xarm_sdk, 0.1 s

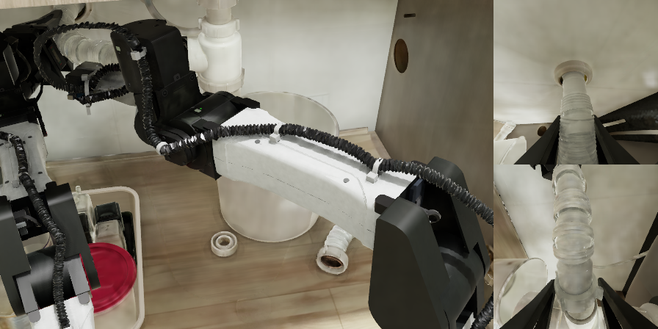R 492 89 403, 99 -5 -16, 16 -4 99, 57. L 696 247 367, 88 -45 18, -8 23 97, 40. Camera -162 88 772, 74 -13 -65, -17 -98 0
right.set_servo_cartesian([491.7, 88.7, 403.4, 99.0, -1.6, 87.1])
right.set_gripper_position(516)
left.set_servo_cartesian([695.9, 247.4, 366.8, 79.6, 9.3, 61.4])
left.set_gripper_position(365)

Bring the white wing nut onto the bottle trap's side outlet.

right.set_servo_cartesian([489.7, 80.5, 409.8, 99.5, -1.1, 83.4])
right.set_gripper_position(146)
left.set_servo_cartesian([694.8, 245.6, 366.3, 79.8, 9.6, 60.7])
left.set_gripper_position(0)
